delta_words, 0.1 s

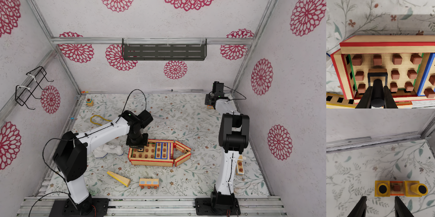R 304 794 718, 12 71 70, 98 0 -18, 43. L -131 797 393, 5 100 2, 100 -5 -6, 17. Camera 890, -1 77 63, 100 1 0

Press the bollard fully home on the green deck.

R tipaway 0 close 1 L left 7 down 19 near 7 tipnear 2 tipleft 3 close 17
